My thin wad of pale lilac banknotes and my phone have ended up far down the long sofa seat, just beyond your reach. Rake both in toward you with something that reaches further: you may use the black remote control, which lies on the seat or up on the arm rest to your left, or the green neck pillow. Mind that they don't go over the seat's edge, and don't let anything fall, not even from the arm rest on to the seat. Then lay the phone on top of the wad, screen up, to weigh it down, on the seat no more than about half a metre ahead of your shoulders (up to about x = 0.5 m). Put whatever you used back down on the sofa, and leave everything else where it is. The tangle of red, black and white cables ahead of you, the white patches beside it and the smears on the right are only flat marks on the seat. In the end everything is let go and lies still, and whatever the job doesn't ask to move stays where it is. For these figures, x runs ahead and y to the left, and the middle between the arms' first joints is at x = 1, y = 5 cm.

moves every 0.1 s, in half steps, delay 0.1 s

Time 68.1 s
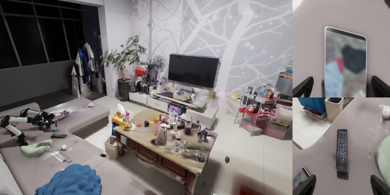C523 R160800671581559499500499400091 L145832714542587476451499413093

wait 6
L495502494
L493504488
L493504488
L495502489
L500494490
L501492492
L501492492
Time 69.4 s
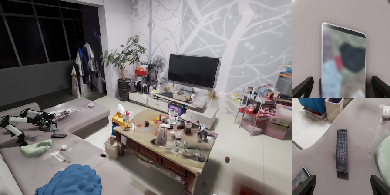C523 R160800671581559499500499400091 L144833713540588475451498413093

L504488492
L508484497
L508482501
L505482504
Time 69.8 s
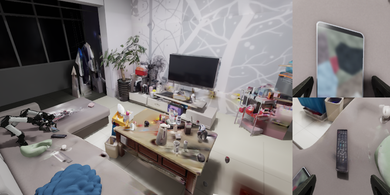C523 R160800671581559499500499400091 L144834712540588475451498413093

L502484503
L502484503
L502484503
L502484503
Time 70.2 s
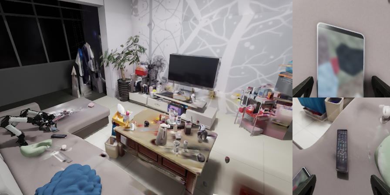C523 R160800671581559499500499400091 L144834712541588475451498413093

L502484503
L501490502
L500496503
hold
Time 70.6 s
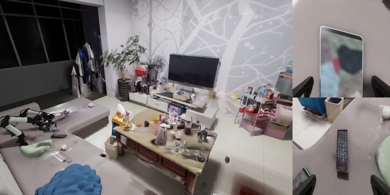C523 R161800671581559499500499400091 L145832712542587475451499413093

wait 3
L498508501
L498514501
L498516501
L498522501
L498526501
L500526500
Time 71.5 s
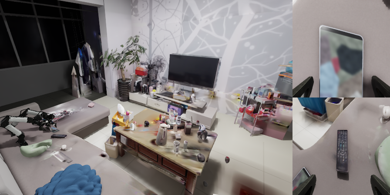C523 R161800671581559499500499400091 L144833712542587475451499413093

L500528500
L500530500
L498532501
L498536501
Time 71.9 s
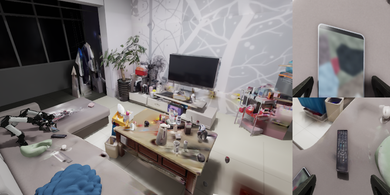C523 R161800671581559499500499400091 L144835712542587475451499413093

L500536500
L500536500
L497540500
L497544500
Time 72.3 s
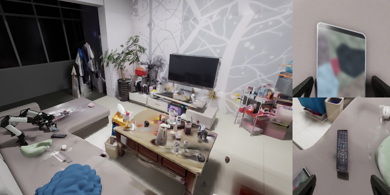C523 R161800671581559499500499400091 L145836712543587476451500413093

L494546499
L496548501
L496550501
L496550501499502506500
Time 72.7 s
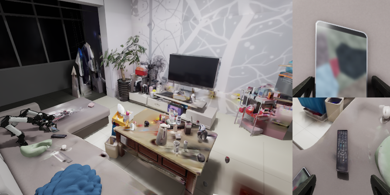C523 R161800671581559499500499400091 L145837712544586476451501413093

L493558500500500507500
L492564499499502508500
L490566497499502508500
L489572498500500510500
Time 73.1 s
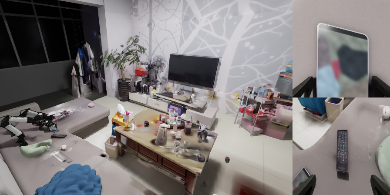C523 R161800671581559499500499400091 L145837712545586476451501413093

L486578498500502510500
L484580499498500511500
L483580500499500513460
L500500500500500500460
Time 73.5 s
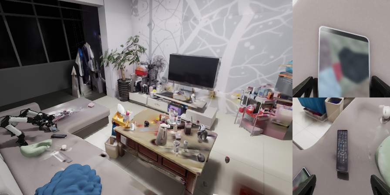C523 R161800671581559499500499400091 L146837712547585475451502413079

L500500500500500500460
L498504501500500500460
L498504501500500500460
L497496502
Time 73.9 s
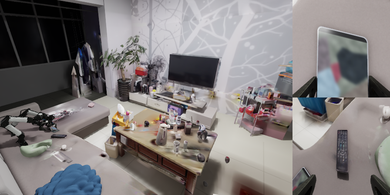C523 R161800671581559499500499400091 L146837712547585475451502413080

L495490504
L488468507
L481448511
L464428526
L454416541502498499490
L439428555502496499490
L429446559500496500490
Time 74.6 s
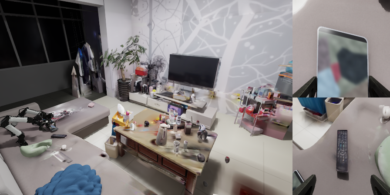C523 R161800671581559499500499400091 L141826716548585477453502412080

L434470548
L433484544498502501490
L432490542497502500490
L429486545
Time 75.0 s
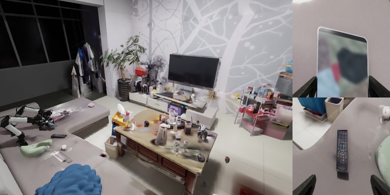C523 R161800671581559499500499400091 L130825725546586479458501409080

L455478533498504494490
L459474535499504491490
L452476535499504491490
L439480542497502492490
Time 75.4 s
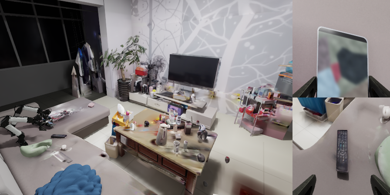C523 R161800671581559499500499400091 L120823732546586480460500408080

L457480536500502493490
L458480538501502492490
L453482534500504493490
L438484540498504494490
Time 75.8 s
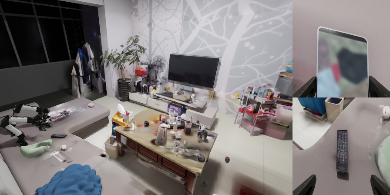C523 R161800671581559499500499400091 L112822739547586482464501407080

L456484535500504493490
L452484535498504494490
L445486530496506495490
L432486532495504496490
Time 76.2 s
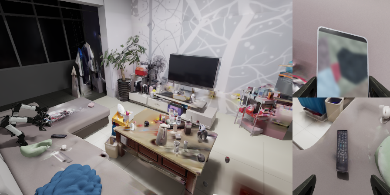C523 R161800671581559499500499400091 L104821747550586485466503406080

L445488523495504496490
L443488524495504496490
L442488523495506496490
L433490527493504498490
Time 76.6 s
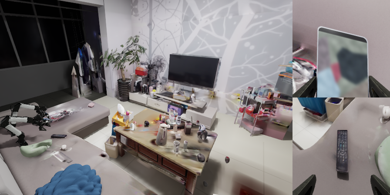C523 R161800671581559499500499400091 L096820755551585487469504405080

L445490520493504498490
L444490521493504498490
L441490518493506498490
L432488525492504496490
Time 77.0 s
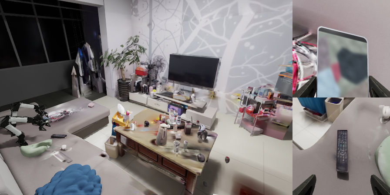C523 R161800671581559499500499400091 L087819762551585489472504404080

L447488519493504498490
L448484521495504496490
L449482522494506495490
L439478532494504495490
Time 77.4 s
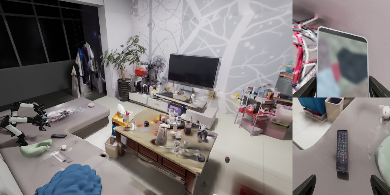C523 R161800671581559499500499400091 L077820768550586490475503403080

L454478529495504494490
L452482530495504494490
L453488527494506495490
L445490533491504494490
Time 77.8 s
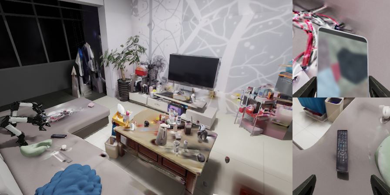C523 R161800671581559499500499400091 L068817775551586493478506403080

L456496525489504495490
L453508524486502495490
L451514521483504497490
L444514529482504496490
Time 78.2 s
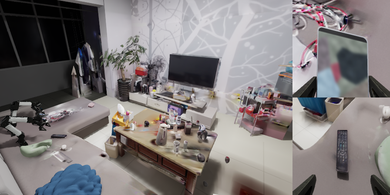C523 R161800671581559499500499400091 L059814783552585496480508402080

L455512523485502496490
L459510515485504496490
L469512505484506495490
L470512510484504495490
